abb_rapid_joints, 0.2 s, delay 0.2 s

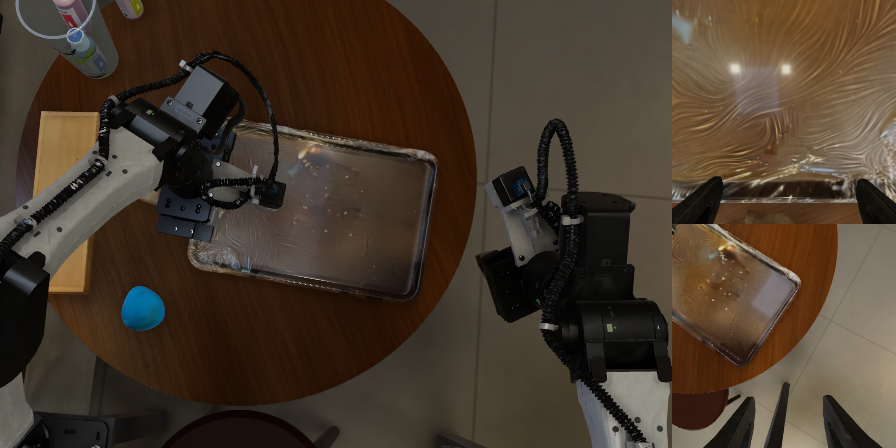R joints 6 66 58 -56 -15 -19, 262 -240 174, 39 30 -87, 49 -87 -8, 48. L joints -28 117 82 -53 6 69, 331 115 26, -2 -12 -99, -99 12 1, 93. Camera 103 -68 1091, 19 2 -98, 8 -100 0
T_ROB_R: MoveAbsJ [5.5,66.2,57.6,-55.7,-15.4,-19.0], vmax, fine, tool0;
T_ROB_R: g_MoveTo 48.3;
T_ROB_L: MoveAbsJ [-27.7,117.0,82.5,-53.4,6.5,69.3], vmax, fine, tool0;
T_ROB_L: g_MoveTo 93.4;

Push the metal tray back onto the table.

T_ROB_R: MoveAbsJ [5.8,66.1,58.3,-54.8,-10.8,-19.9], vmax, fine, tool0;
T_ROB_R: g_MoveTo 49.7;
T_ROB_L: MoveAbsJ [-27.7,116.7,82.5,-54.1,6.1,69.4], vmax, fine, tool0;
T_ROB_L: g_MoveTo 93.9;
